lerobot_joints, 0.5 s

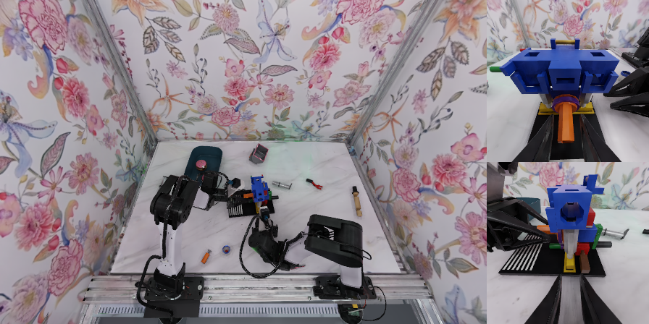R joints 70 113 34 43 59 31, 256 -14 48, 95 10 -30, 11 -99 1, 25. L joints -16 119 49 36 66 32, 345 46 64, 8 -97 -24, -100 -8 0, 38. Camera -124 71 882, 63 -1 -77, 0 -100 1
{"right_j1.pos": 69.9, "right_j2.pos": 113.0, "right_j3.pos": 34.2, "right_j4.pos": 43.0, "right_j5.pos": 59.4, "right_j6.pos": 31.1, "right_grip.pos": 27, "left_j1.pos": -16.1, "left_j2.pos": 119.3, "left_j3.pos": 48.7, "left_j4.pos": 35.8, "left_j5.pos": 65.6, "left_j6.pos": 32.1, "left_grip.pos": 41}

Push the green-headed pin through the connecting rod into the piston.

{"right_j1.pos": 69.9, "right_j2.pos": 113.0, "right_j3.pos": 34.2, "right_j4.pos": 43.2, "right_j5.pos": 59.4, "right_j6.pos": 31.1, "right_grip.pos": 27, "left_j1.pos": -17.2, "left_j2.pos": 120.4, "left_j3.pos": 48.8, "left_j4.pos": 37.5, "left_j5.pos": 63.4, "left_j6.pos": 31.2, "left_grip.pos": 41}
